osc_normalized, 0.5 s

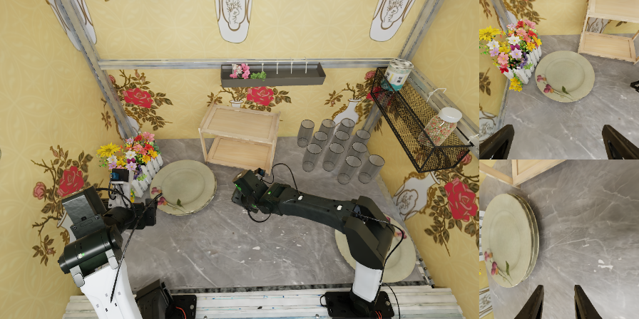R 332 64 117, 52 37 -77, -24 -80 -55, 32. L 203 336 320, 79 -3 -61, -4 -100 1, 90. Camera -125 61 887, 64 0 -77, -2 -100 -1

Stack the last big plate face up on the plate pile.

[-0.216, -0.327, -0.025, -0.409, 0.041, 0.063, 0.30, 0.000, 0.000, 0.000, 0.000, 0.000, 0.000, -0.99]
